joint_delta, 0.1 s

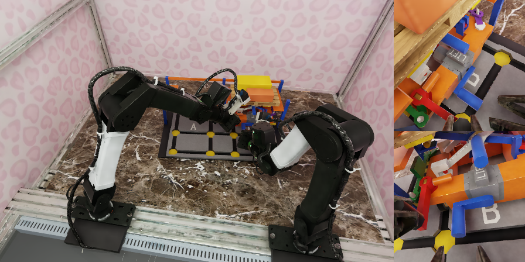R joints 31 101 25 52 14 28, 362 -131 57, 87 26 -43, 11 -93 -35, 30. L joints -43 115 77 2 6 5, 391 -87 94, 49 -60 -64, -77 -63 0, 17. Camera -278 -32 746, 67 10 -74, 15 -99 0

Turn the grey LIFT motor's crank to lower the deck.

R495540535502500501501 L500500500500500500496
